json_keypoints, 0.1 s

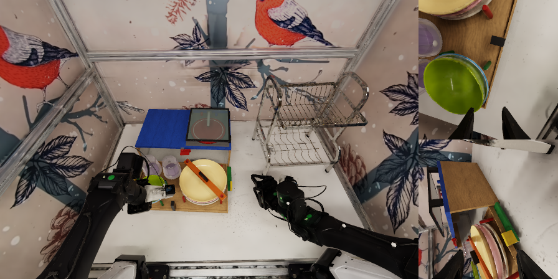R 290 -116 124, 79 42 -44, -39 -22 -90, 57. L 217 283 149, 23 -6 -97, -96 -16 -22, 31. Camera -48 61 797, 64 0 -77, -1 -100 -1
{"right": {"points": [194.7, -167.2, 176.9, 304.6, -108.1, 158.5, 274.8, -124.7, 89.2]}, "left": {"points": [189.1, 290.3, 265.8, 192.3, 279.1, 143.6, 241.5, 287.5, 154.9]}}

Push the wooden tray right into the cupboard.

{"right": {"points": [194.8, -167.1, 177.0, 304.9, -108.0, 159.1, 274.7, -124.8, 89.0]}, "left": {"points": [170.3, 272.1, 272.2, 181.8, 250.7, 151.9, 228.6, 269.5, 164.2]}}
